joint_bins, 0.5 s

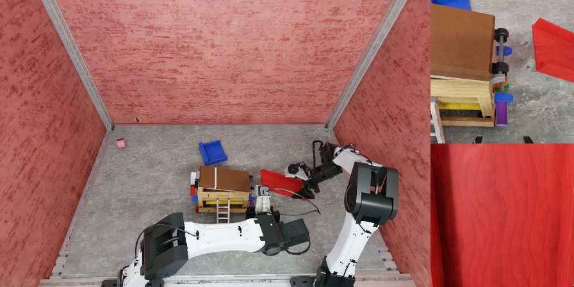R joints -13 116 80 -65 -38 -103, 345 -277 63, -1 63 -78, 100 -4 -5, 84. L joints -79 118 97 -52 -54 -71, 222 -101 158, 82 0 -57, 1 -100 1, 26. Camera -101 51 885, 63 -2 -77, -1 -100 1

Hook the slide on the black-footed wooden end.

128 119 113 133 128 122 117 128 128 128 128 128 128 74
